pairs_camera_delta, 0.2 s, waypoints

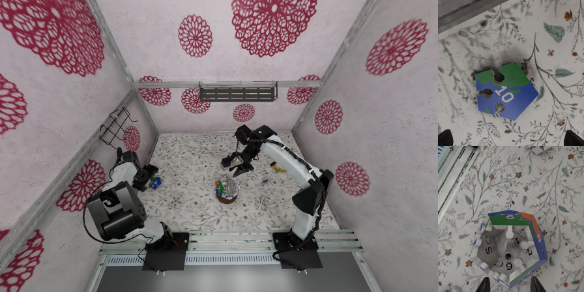R 67 127 634, -48 73 49, -44 -68 58, 34. L -393 195 771, -1 44 90, 41 -82 41, 93. Camera 799, 0 -64 -77

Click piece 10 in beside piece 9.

R: position x=-5 y=+8 z=+5 rotation rx=+0.0 ry=+0.3 rz=-0.1 grip=+1 | L: position x=-3 y=+7 z=+16 rotation rx=+0.5 ry=-0.3 rz=+0.2 grip=+1
